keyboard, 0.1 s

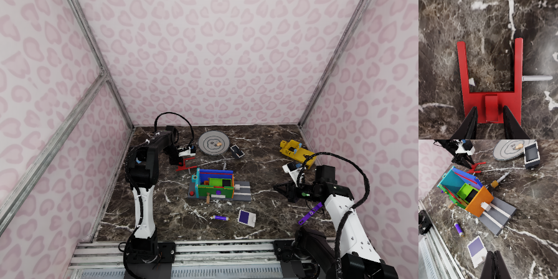R 282 712 349, -73 55 42, 68 46 58, 0. L -163 851 570, 26 96 6, 21 0 -98, 32. Camera 874, 0 75 66, 100 0 0

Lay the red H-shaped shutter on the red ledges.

-
